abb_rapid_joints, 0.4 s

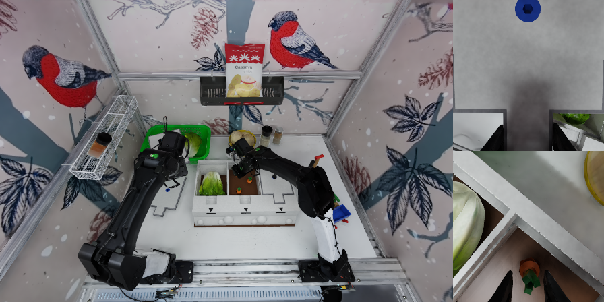R joints 37 127 107 -46 -1 -2, 417 17 89, 31 26 -92, 64 -77 0, 33. L joints -14 77 85 -72 -16 -31, 300 279 268, 47 17 -87, 35 -94 0, 46. Camera -113 78 878, 65 -1 -76, -1 -100 0
T_ROB_R: MoveAbsJ [37.4,126.8,106.9,-46.2,-0.7,-1.9], vmax, fine, tool0;
T_ROB_R: g_MoveTo 32.7;
T_ROB_L: MoveAbsJ [-14.1,76.7,84.9,-72.4,-15.8,-31.0], vmax, fine, tool0;
T_ROB_L: g_MoveTo 45.8;

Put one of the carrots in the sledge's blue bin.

T_ROB_R: MoveAbsJ [37.4,126.7,107.1,-46.5,-0.6,-2.0], vmax, fine, tool0;
T_ROB_R: g_MoveTo 0.0;
T_ROB_L: g_MoveTo 0.0;
